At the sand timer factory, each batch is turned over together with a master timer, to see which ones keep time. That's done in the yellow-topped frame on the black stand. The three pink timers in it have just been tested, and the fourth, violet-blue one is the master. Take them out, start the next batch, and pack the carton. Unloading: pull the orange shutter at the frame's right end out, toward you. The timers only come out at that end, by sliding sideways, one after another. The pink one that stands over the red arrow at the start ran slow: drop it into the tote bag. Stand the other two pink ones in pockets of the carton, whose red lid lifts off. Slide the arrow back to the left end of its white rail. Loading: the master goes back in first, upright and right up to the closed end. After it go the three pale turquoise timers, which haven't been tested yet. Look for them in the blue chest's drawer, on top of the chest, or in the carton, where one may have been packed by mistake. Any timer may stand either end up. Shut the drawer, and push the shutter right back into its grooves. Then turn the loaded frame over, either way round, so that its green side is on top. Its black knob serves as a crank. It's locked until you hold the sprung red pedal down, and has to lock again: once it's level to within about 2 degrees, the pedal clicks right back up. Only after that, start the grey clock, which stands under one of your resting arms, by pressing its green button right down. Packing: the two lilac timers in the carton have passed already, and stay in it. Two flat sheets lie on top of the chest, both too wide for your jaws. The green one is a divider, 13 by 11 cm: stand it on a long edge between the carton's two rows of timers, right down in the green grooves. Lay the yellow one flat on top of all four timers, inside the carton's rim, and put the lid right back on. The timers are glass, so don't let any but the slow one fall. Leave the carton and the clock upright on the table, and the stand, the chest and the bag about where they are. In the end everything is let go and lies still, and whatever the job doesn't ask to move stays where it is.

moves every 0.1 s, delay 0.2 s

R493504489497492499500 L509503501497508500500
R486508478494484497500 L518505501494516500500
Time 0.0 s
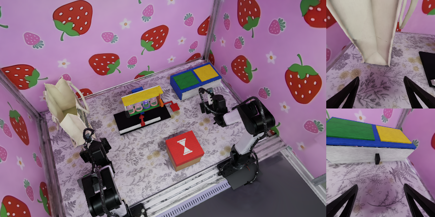C556 R568758438489549587595480524095 L407753366446545571580501560094

R483507468492477496500 L522503499492523500500
R482502465492473496500 L522499496491527501500
R484499464492471496500 L522495494491529501500
R486501463491470496500 L525495494490531501500
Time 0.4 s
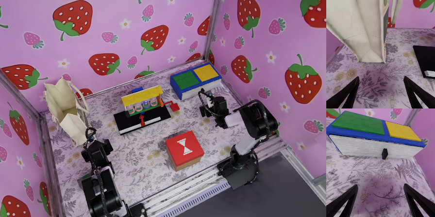C556 R565759433479553582591480537095 L411754366456549575587504549094

R487504460490469496500 L529492495490532500500
R487505457489468495500 L530488496491533500500
R486504455489468496492 L534486494491533500500
R486501455489467496492 L537486491491532500500
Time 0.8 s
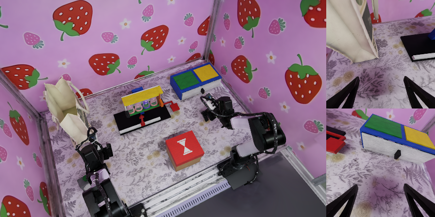C556 R562757424460558571578480560095 L416752363476556579597507525094

R486495456490467497484 L542486488491531500495
R486491457492468498484 L545484487492529500495
R487490456492469499484 L548483486492527500500
R488491454492471499484 L550482485492525499500
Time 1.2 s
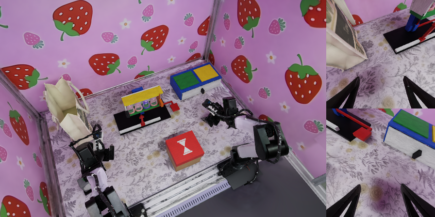C556 R560757413446566552557483581079 L424747361497562578599509496091

R491492464493477499484 L541486488494520499500
R492490464494479500484 L540487488494517499500
R493489464494480500484 L542488488494517499500
R494488466494481501484 L542486489496516500500
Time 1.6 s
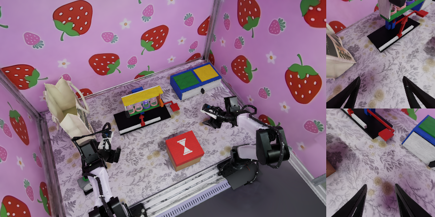C556 R557755403437570534535487593054 L436742358513567573596510474089

R494486465494481501484 L542484490497515500500
R495486464494481501484 L543486490497515500500
R495485463494481500484 L543487491497515501500
R495484460493481500484 L542489491497514502500
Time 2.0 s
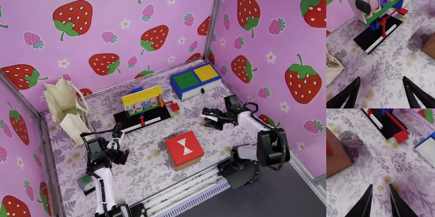C556 R556752395434572520519490598030 L450739355525570567590508458089

R495483458493481501487 L541490491497514502500
R494483455492481501490 L541491492497514502500
R494482454493482501493 L540493493497514501500
R493481454493482501500 L541496493497514501500
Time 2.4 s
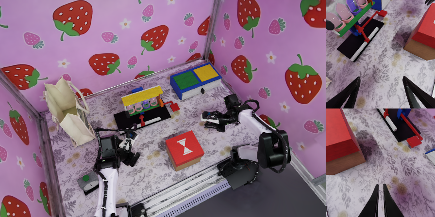C556 R555749387433574507503493600007 L465737353536572559580508441089

R494480456494484501500 L539498493497514501500
R491484459494483501500 L539501493497514501500
R488488462495483502500 L539502494497515501500
R487491466495484502500 L536502495497514500500
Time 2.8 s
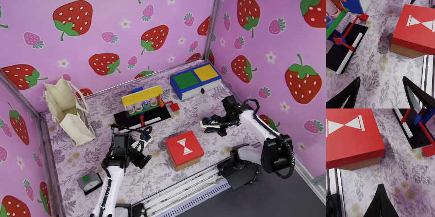C556 R553745376434575495486495599000 L479737350545575549568507427089

R489494474495486501500 L533503496497513500500
R491496481495489501500 L529503497498512500500
R492497485495491501500 L526502498498512500500
R493497488495492501500 L522500500499510500500
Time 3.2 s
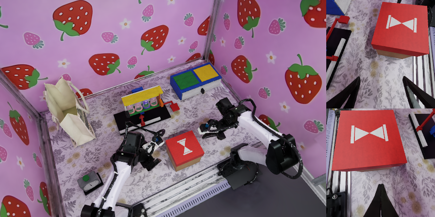C556 R550745368437575483470496595000 L491741347551578537555503416089

R494496491496494502500 L517496501501508499500
R495494494497496502500 L515496500501507499500
R496492495498497503500 L514496500501506498500
R496491495498498503500 L514496501500506498500
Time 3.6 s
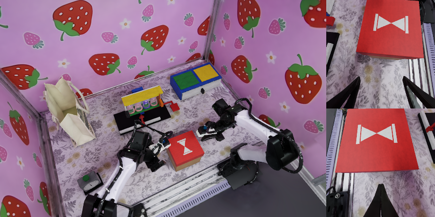C556 R548747366439576477464500593000 L497743345553580529547501412089

R496491495498498503500 L513496501500506498500
R496491495498498503500 L513495501500506498500
R497493495497498502500 L514496500500507498500
R499496495497499501500 L513496500500506498500
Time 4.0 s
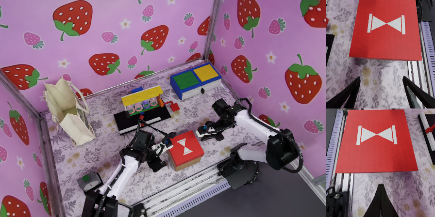C556 R548746366439576477463499593000 L499745345554580526543500410089

R501499495 L510495500500505497500
R501500496 L508493500501503497500
R501501498 L507492501501503497500
L506492501501502497500
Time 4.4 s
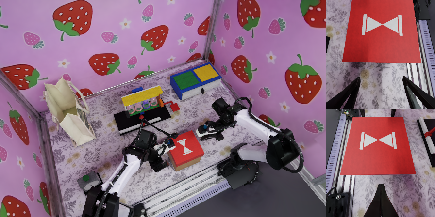C556 R547744365438574475462500593000 L501746344554581523540499408089

L506492501501502497500
L506493501501502497500
L505494501501502498500
L503496501
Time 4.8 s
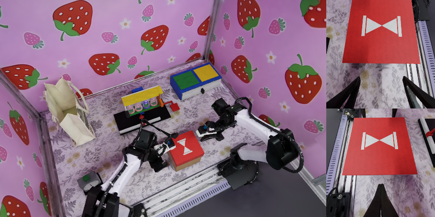C556 R547744364438574474462501592000 L502745344555580523540499408089

L502498500
hold
hold
hold
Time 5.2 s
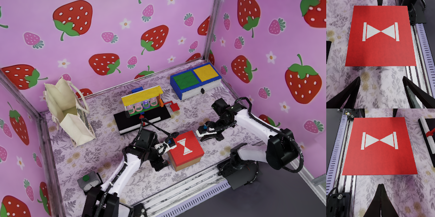C556 R547744364438574474462501592000 L503744345557579523538500408089

hold
R494502497 L508504504
R487504494 L516508509
R485503493500501501500 L518505511502500499500
R487503497500503502500 L514499513503498498500
R492501502500504502500 L508493513505497498500
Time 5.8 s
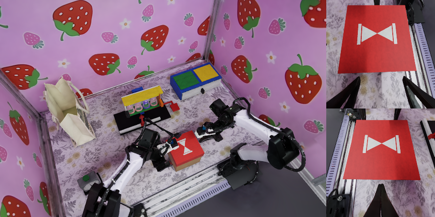C556 R545744362438573472459501591000 L506746345557580520535498406089

R494500502500503502500 L506491512505498497500
R494500502 L506491511506499497500
R495499502502501503500 L506492511506499497500
R495500502502500503500 L506492511506499497500
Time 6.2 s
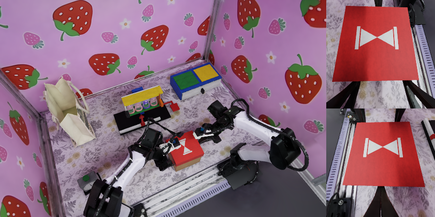C556 R544745361438573471461503592000 L508746346557579520536497407089

R495499502502500503500 L506491511506499497500
R497489499500500502500 L505483507504499498500
R499480495498500501500 L504474504502500499500
R499469494 L504465503
R499462494 L503460502
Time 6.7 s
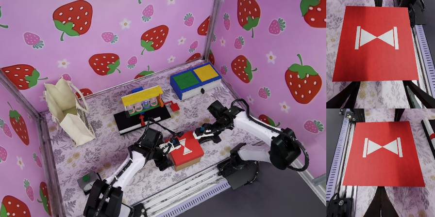C556 R544744361438573472462503592000 L508745346557580520536497407089

R499457493497499501500 L503455501502500498500
R500454492496499501500 L503450500502500498500
R499450494496499501500 L504446499503501497500
R497449495496499502500 L505444499504502497500
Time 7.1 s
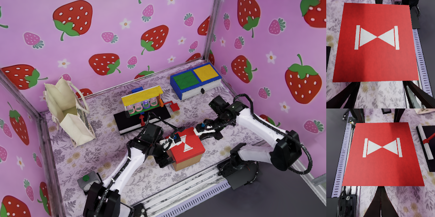C556 R543734362438574473462502592000 L508736346556581519537496407089

R485454503498499503500 L498448505505503496500
R474459512500498505500 L492452511506503495500
R464473518500497505500 L484468517506503495500
R460485521499497505500 L482481521505504494500
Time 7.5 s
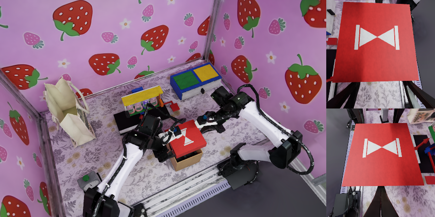C556 R542718363437573475462499592000 L506720347555581521538498407089

R466492517499497505500 L488491518504505494500
R463491517500497506500 L486493519504505494500
R459487519501496506500 L482492521504504494500
R465488514501496506500 L489490516504504494500
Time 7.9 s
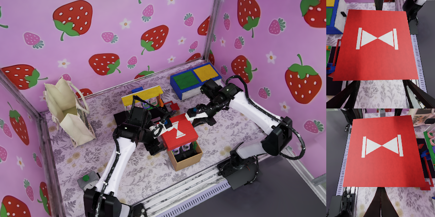C556 R532717370439574471460502591000 L497716353555580524540500408089

R464490515500496506500 L488491517504503494500
R463491514499495505500 L485491519503503494500
R467489512500495506500 L489491516503503493500
R464491513500495506500 L488492518503503493500
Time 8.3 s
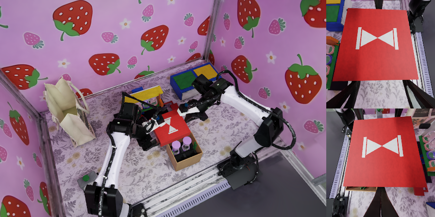C556 R524716376440574470457502590000 L489716359554580526542501409089

R463491512499495505500 L486493519503502494500
R466489510500495506500 L489492517503502494500
R464496511500495506500 L488496520505501494500
R464500510500495506500 L488499522506501493500
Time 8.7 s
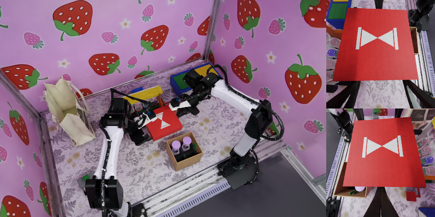C556 R514715383440574470455500589000 L480715365553580528544502410089

R464499510501495507500 L489499523506501493500
R469511508502495508500 L495510523507501494500
R476523503502496508500 L502521521509502494500
R482533498501496507500 L507532516508502494500
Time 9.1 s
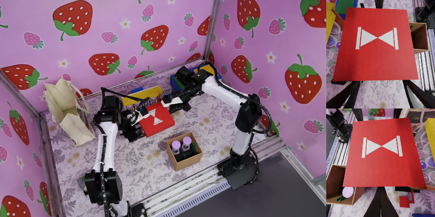C556 R506718389439573470454499589000 L473718370552580530547503412089

R484540496500496507500 L509537514508502494500
R484526495501496507500 L509520514509502494500
R484526495501496507500 L509519514509502494500
R484528495501496507500 L509522513509502494500
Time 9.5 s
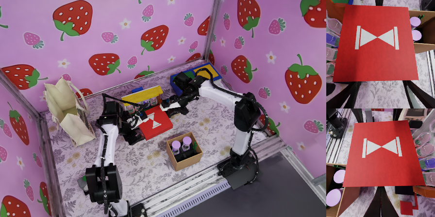C556 R505730391439574470454498589000 L472731371551580530547503412089

R486524493499496507500 L510519511508502494500
R486528493499496506500 L510523511507502494500
R486530494499496506500 L509526512507502494500
R486523493499496506500 L510521512507502494500
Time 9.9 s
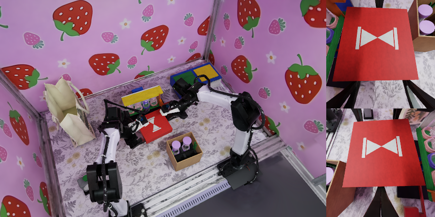C556 R505739391439574472454496589000 L471740372551580532547505412089

R487526493499496506500 L510523511506502494500
R487523493499496507500 L509520511507502494500
R487524492499496506500 L509521510506502494500
R489522491497496505500 L509519507505502494500
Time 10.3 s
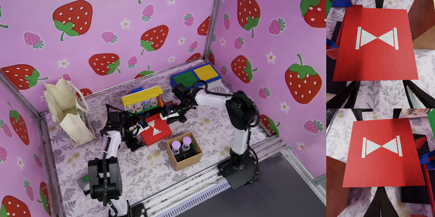C556 R505749391439574472454496589000 L471750372551580532547504412089

R491516490497496504500 L509513505504502494500
R492511489497496504500 L509508504503502494500
R493509488496496504500 L509506503502502494500
R494508488496496503500 L509506501502502494500
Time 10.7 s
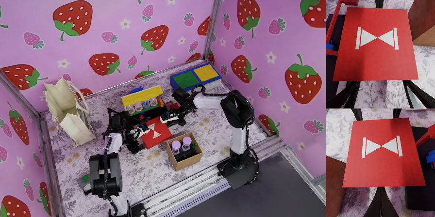C556 R505757391439574471454496589000 L471758372551580531547504412089

R495509487495497503500 L509506500502502494500
R495508486495497503500 L509505499501502494500
R496509486495497502500 L509506498500502494500
R496507487495496502500 L509506498500501494500
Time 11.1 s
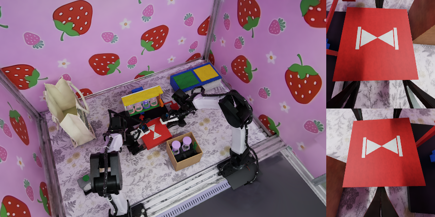C556 R505760391440574471454497589000 L471760372552580531547504412089

R495505487495496502500 L508504498500501494500
R495503487495497502500 L508502498501501494500
R495501487495497503500 L508500498500501494500
R495500487496497503500 L508500498501501494500
